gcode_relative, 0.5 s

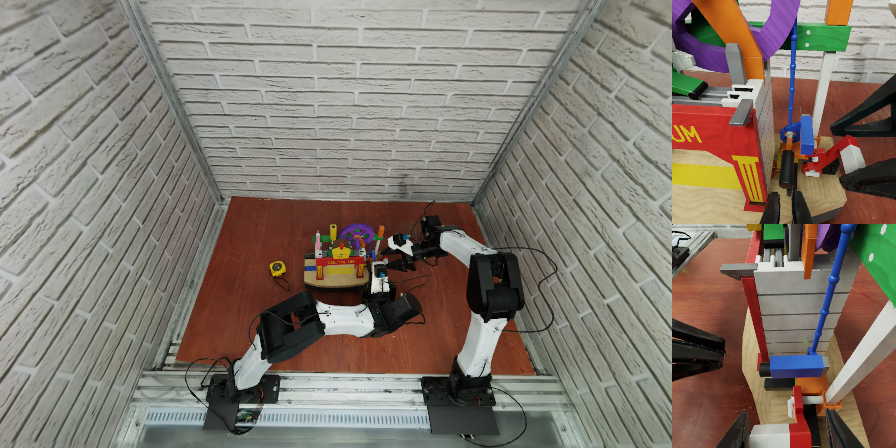R 367 -122 122, -3 90 -44, 100 5 2, 50. L 306 -71 132, 96 12 -24, 12 -99 1, 8. Camera -107 56 915, 62 -1 -79, 1 -100 2

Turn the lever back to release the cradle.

T1 G91 G1 X0.2 Y-0.5 Z-0.1 A0.0 B0.0 C0.0 S49.8
T2 G91 G1 X-0.4 Y0.6 Z1.6 A-0.2 B-0.3 C0.1 S8.0
